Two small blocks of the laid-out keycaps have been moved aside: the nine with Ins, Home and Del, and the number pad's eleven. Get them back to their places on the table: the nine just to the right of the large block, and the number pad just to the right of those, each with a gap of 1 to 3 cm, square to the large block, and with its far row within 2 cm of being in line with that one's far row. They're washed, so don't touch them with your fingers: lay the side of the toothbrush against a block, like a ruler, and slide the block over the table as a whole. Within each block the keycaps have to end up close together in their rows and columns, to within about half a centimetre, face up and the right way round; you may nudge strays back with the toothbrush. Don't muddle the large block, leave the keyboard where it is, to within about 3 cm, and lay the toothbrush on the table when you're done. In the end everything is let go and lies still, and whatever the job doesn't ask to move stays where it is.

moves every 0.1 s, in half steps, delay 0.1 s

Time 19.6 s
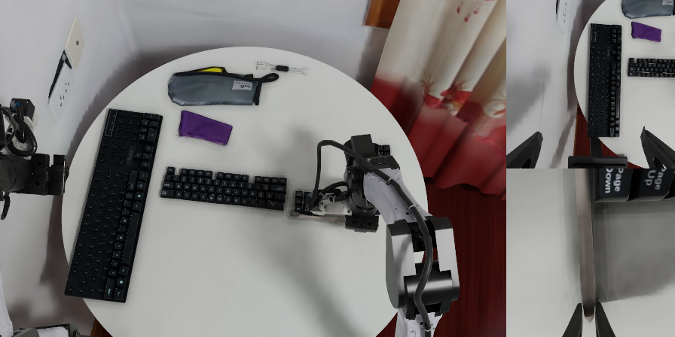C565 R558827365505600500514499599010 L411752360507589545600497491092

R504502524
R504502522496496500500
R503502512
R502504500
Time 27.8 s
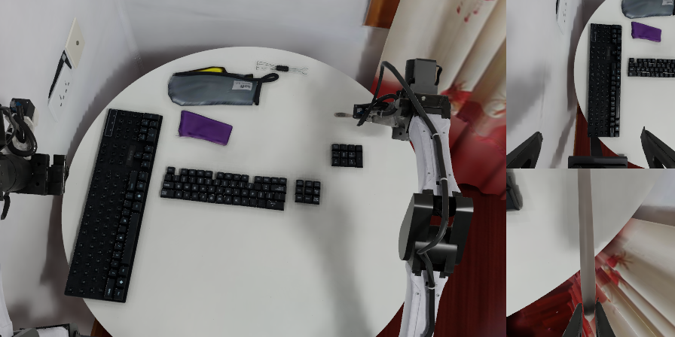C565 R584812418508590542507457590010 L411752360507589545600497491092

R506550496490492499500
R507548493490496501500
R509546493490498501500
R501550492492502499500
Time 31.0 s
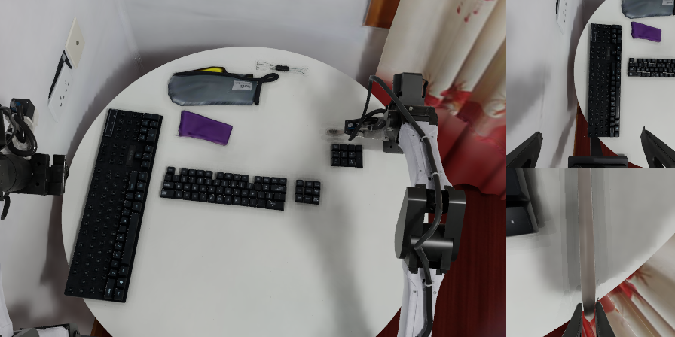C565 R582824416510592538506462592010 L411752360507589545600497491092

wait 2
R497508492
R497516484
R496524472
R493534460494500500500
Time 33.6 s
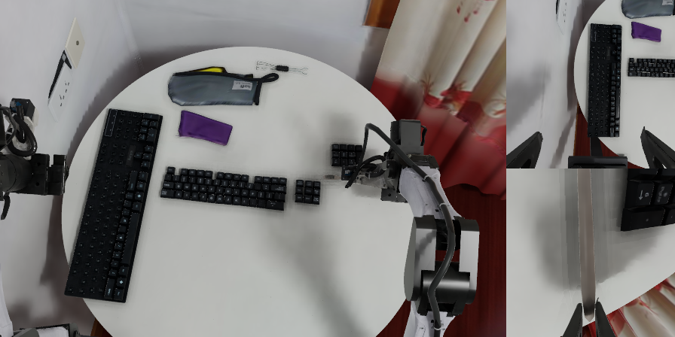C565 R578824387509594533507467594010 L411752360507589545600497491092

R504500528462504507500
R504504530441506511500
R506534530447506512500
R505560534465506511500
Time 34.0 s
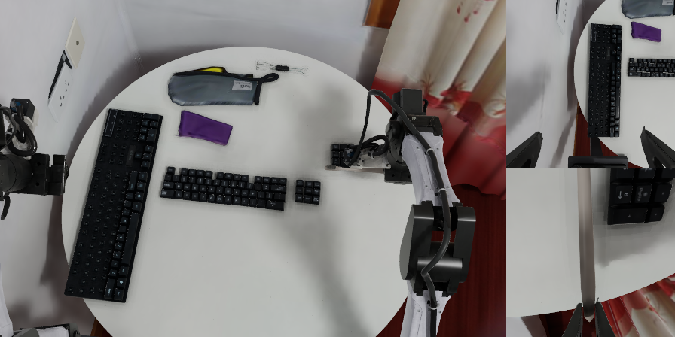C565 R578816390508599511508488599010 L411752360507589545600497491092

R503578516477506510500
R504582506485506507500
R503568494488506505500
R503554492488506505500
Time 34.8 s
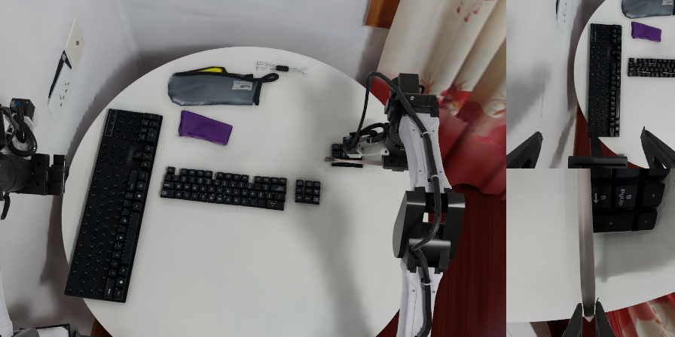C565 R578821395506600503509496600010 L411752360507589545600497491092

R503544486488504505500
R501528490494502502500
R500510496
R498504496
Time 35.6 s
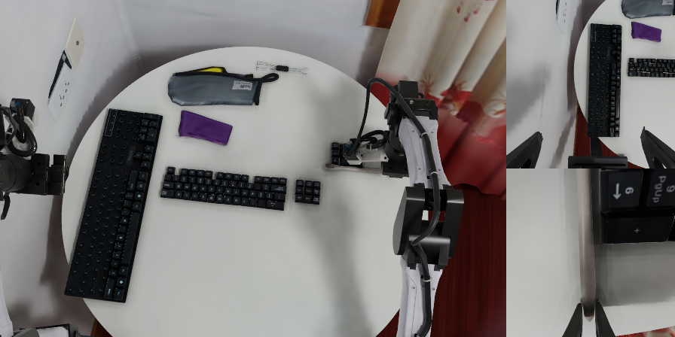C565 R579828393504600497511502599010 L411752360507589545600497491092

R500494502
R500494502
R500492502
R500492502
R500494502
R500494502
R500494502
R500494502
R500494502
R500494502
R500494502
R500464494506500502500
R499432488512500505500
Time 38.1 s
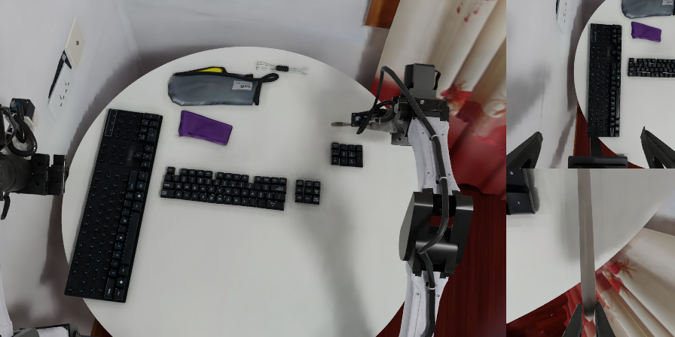C565 R583815417506591541502459591010 L411752360507589545600497491092

R510526503494502497500
R510528503494502498500
R508530499494502498500
R508520499
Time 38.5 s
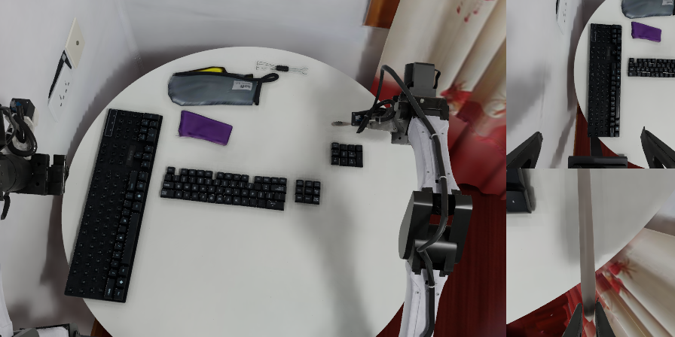C565 R583816418506591540502460592010 L411752360507589545600497491092

R496516498
R486520497502504496500
R477530492500506496500
R474538480496506496500
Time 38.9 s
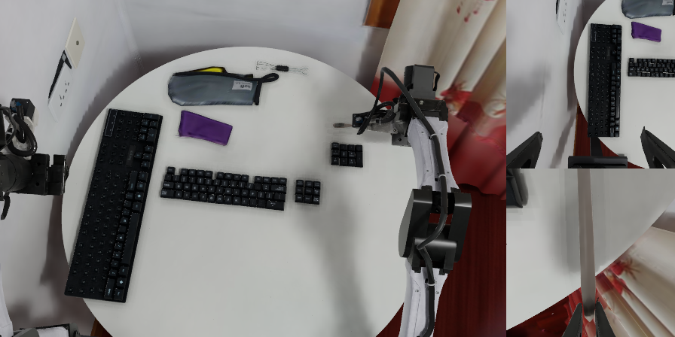C565 R585820418508591540503460592010 L411752360507589545600497491092

R473522486
R479506492
R488496495
R490494495
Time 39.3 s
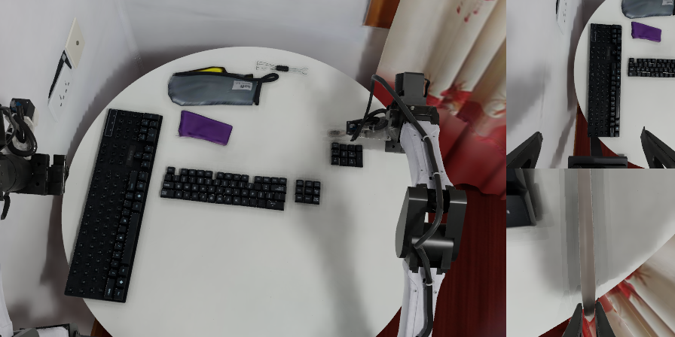C565 R583824416510592538503462592010 L411752360507589545600497491092

R488494495
R488494495
R490490497
R492484501
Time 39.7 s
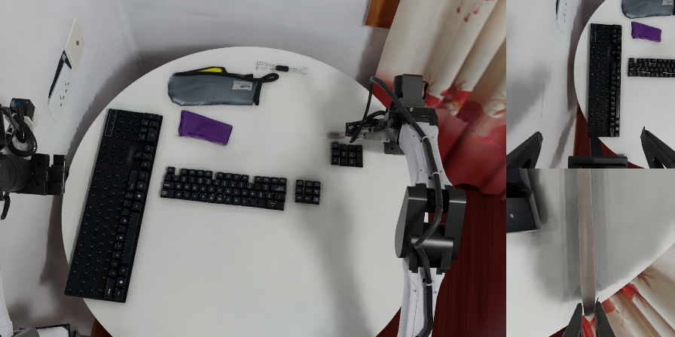C565 R582826416510592537504463593010 L411752360507589545600497491092

R496480502
R498480504
R498484504
R500492502
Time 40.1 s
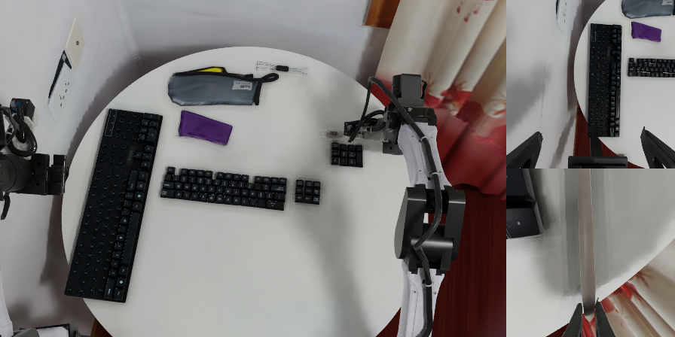C565 R581824416510592538504462592010 L411752360507589545600497491092

hold
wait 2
R500510496
R499520492
R497528486
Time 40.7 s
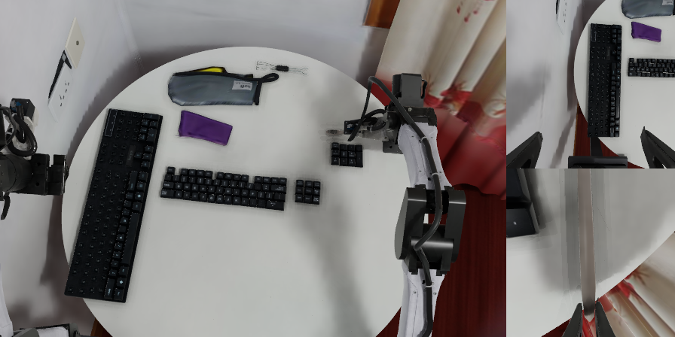C565 R581824416510592539504461592010 L411752360507589545600497491092

R497532482498502500500
R497524482
R498516478
R498516474
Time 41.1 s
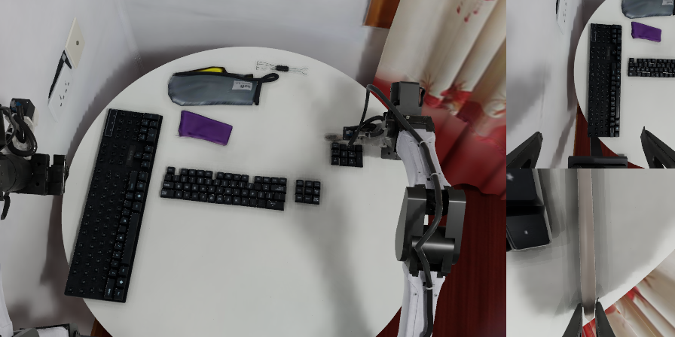C565 R581827414510591540505459591010 L411752360507589545600497491092

R498516470494500500500
R497514466492500499500
R497514462492502499500
R497514460492502501500
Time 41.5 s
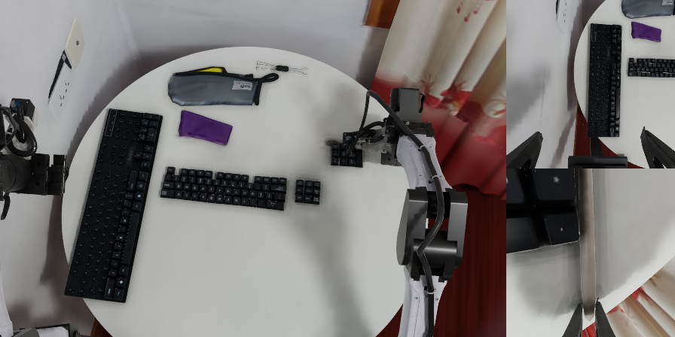C565 R581828410510592539506460592010 L411752360507589545600497491092

R497516458492504501500
R497516458494504500500
R497516458494504500500
R496516456492502501500
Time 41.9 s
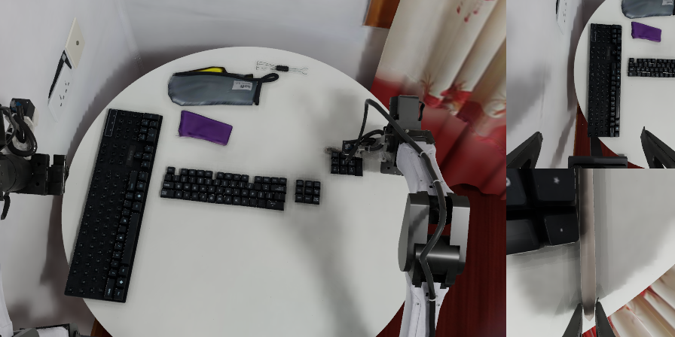C565 R580828405511592537507462592010 L411752360507589545600497491092

R496516456492502501500
R494516456492502501500
R494516456492500501500
R495516458492500501500
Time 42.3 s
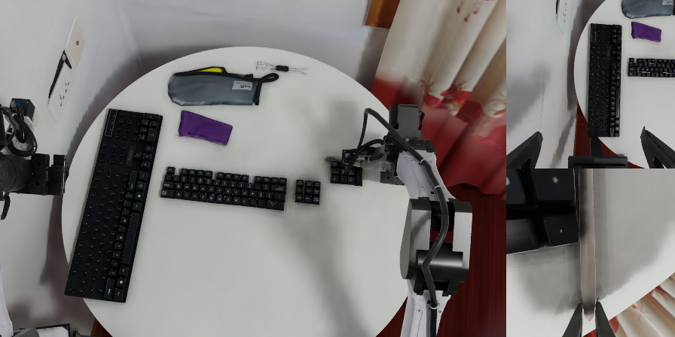C565 R580828398511593536508463593010 L411752360507589545600497491092

R494516456492500501500
R494516456492500501500
R494516456492500501500
R495516458492500501500
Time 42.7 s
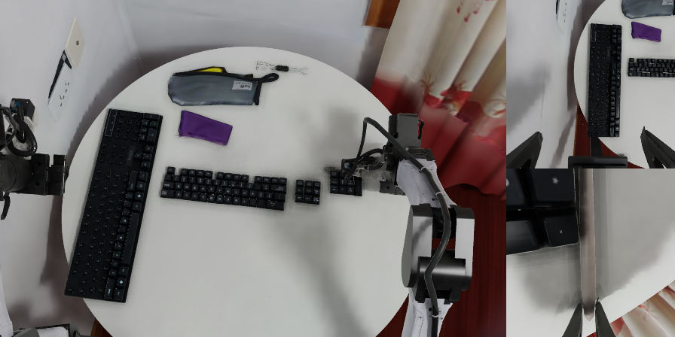C565 R579828392511593534508465593010 L411752360507589545600497491092

R495516458492500501500
R495516458494500500500
R495514460494500500500
R498514470494500500500
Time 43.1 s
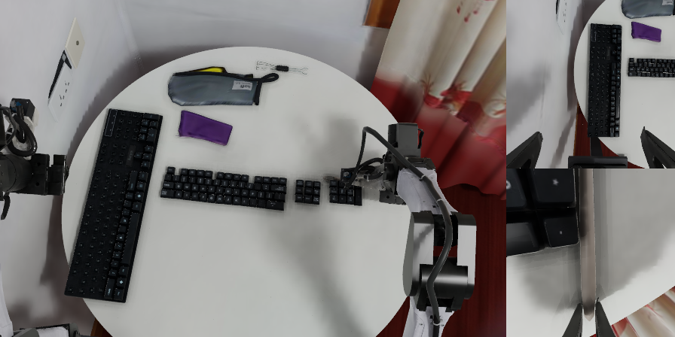C565 R578828387511594533508466594010 L411752360507589545600497491092

R499514482494500500500
R500504504490502503500
R501494518486502505500
R503480538471502508500
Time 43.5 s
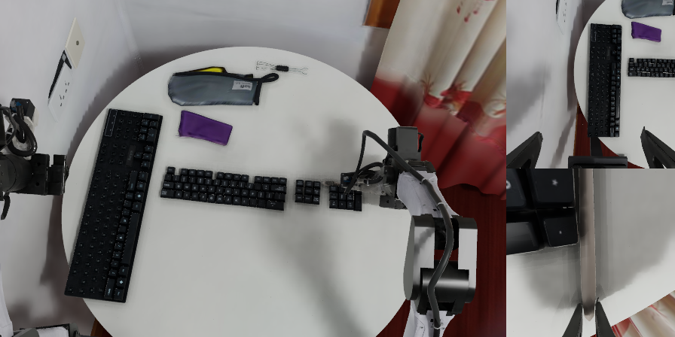C565 R578827384511595530508469595010 L411752360507589545600497491092

R504484546455504512500
R505498542455504512500
R501508540461504513500
R502518526477504510500
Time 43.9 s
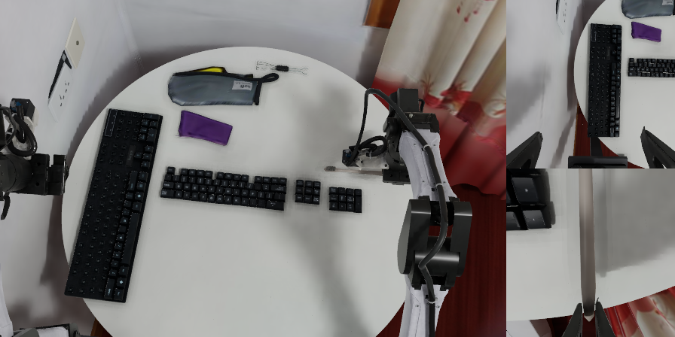C565 R578819389509599506509493599010 L411752360507589545600497491092

R502528520491504509500
R502530502493504507500
R502530498493502507500
R502532496491502507500
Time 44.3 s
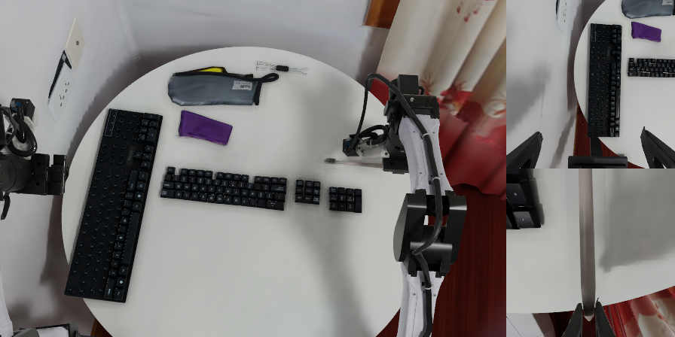C565 R578818392508600502510497599010 L411752360507589545600497491092

R502532496491502507500
R502528496493502507500
R500516498
hold
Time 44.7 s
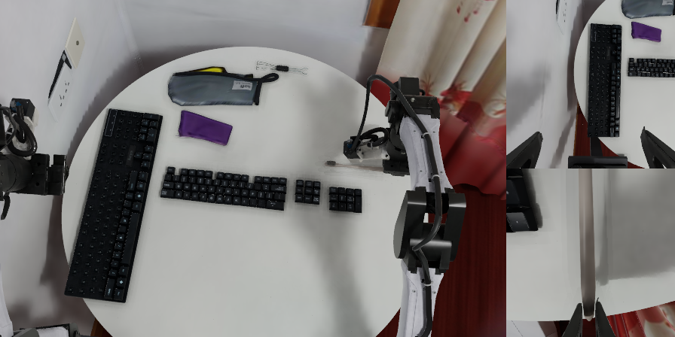C565 R579822392506600499511501599010 L411752360507589545600497491092

hold
hold
hold
hold
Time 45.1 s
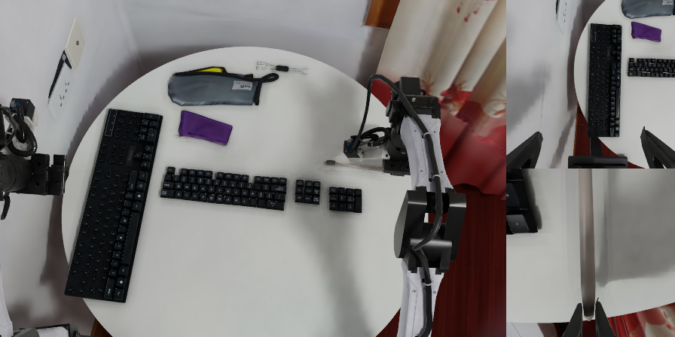C565 R578822392504600499511501599010 L411752360507589545600497491092

R502514502
R502524504
R502532506
R502534504
R502526502
R502518496
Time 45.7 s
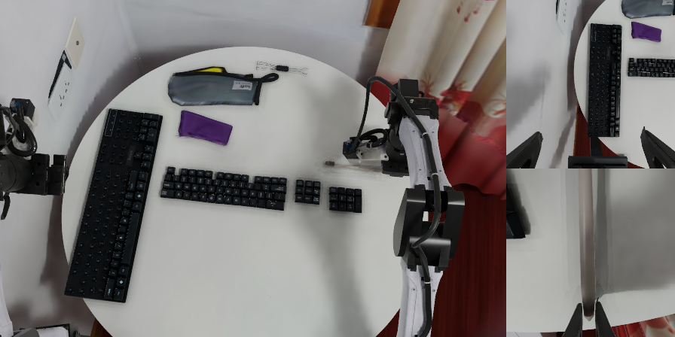C565 R578825393504600498511501599010 L411752360507589545600497491092

R502514494
R502512494
R502512494
R502512494
R501512492
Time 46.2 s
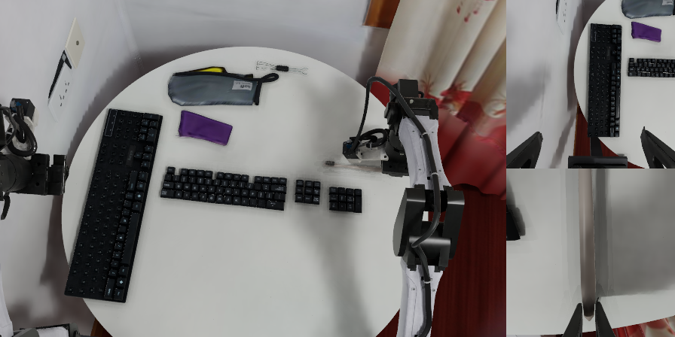C565 R578826393504600499511501599010 L411752360507589545600497491092

R502508494
R500504498
hold
hold
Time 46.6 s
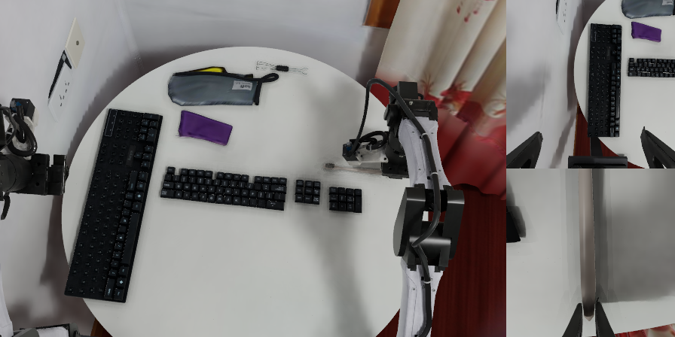C565 R578827392504600498511502599010 L411752360507589545600497491092

R500500500500500498521
R500500500500500498521
R500500500500500498512
hold
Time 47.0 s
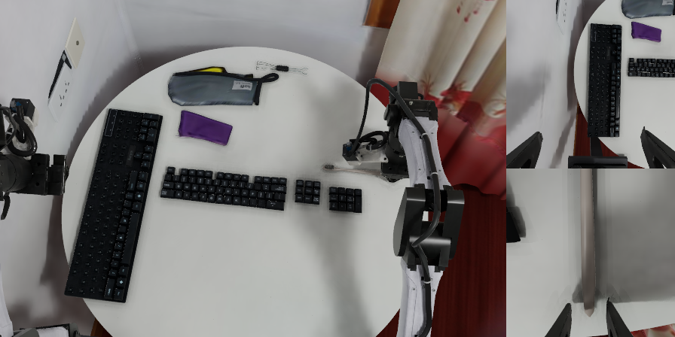C565 R578827392504600498511502599030 L411752360507589545600497491092

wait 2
R502484500
R502466500
R510430495
R520398494
R539386485510500499500
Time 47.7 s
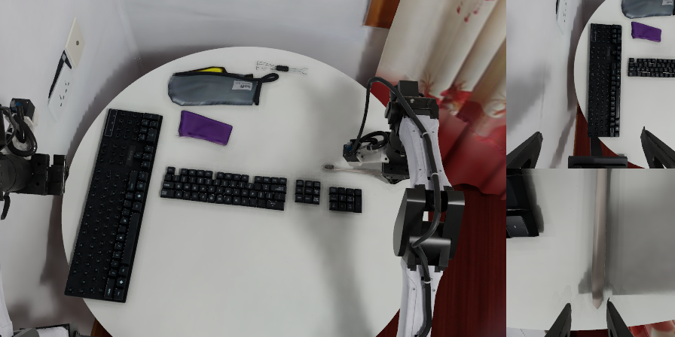C565 R578824390504600493512506599030 L411752360507589545600497491092

R558378477514500499500
R558384475516498499500
R546402474512496499500
R522436480508494499500
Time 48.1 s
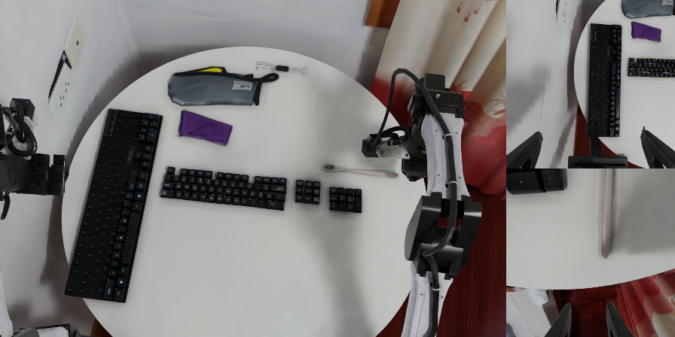C565 R587811386504600496514504599030 L411752360507589545600497491092

R507460487504494500500
R502466494504496500500
R500466496506498500500
R500466498506498498500
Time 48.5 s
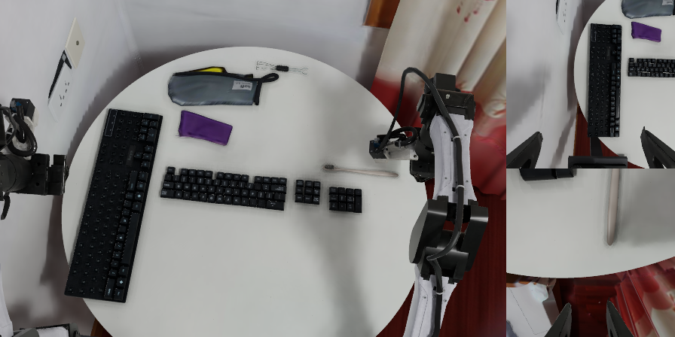C565 R589809385504600496512504599030 L411752360507589545600497491092

R500466498506498498500
R500468498506498498500
R502472500506498500500
R502484500
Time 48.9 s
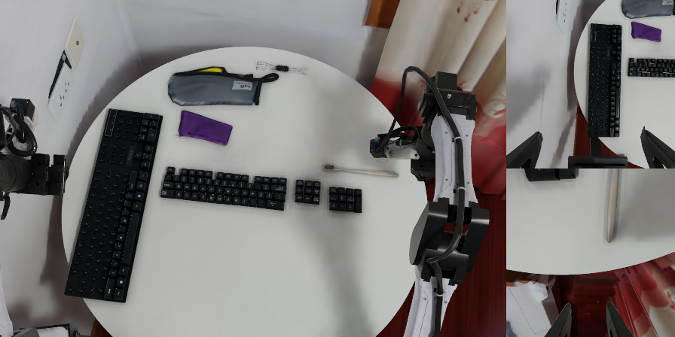C565 R589806384504600497512502599030 L411752360507589545600497491092

R500496500
hold
hold
hold
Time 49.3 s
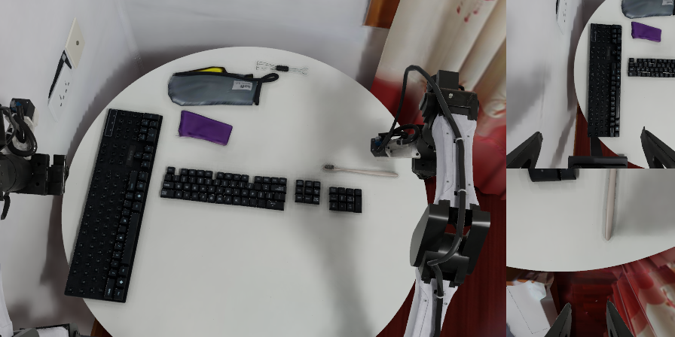C565 R589805384504600499511501599030 L411752360507589545600497491092

hold
hold
hold
hold
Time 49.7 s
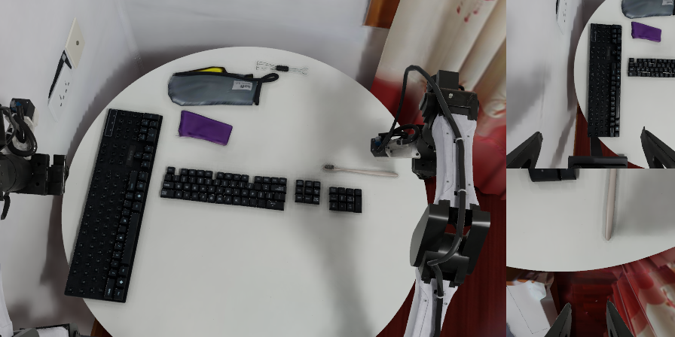C565 R589805384504600499511501599030 L411752360507589545600497491092

hold
hold
hold
hold
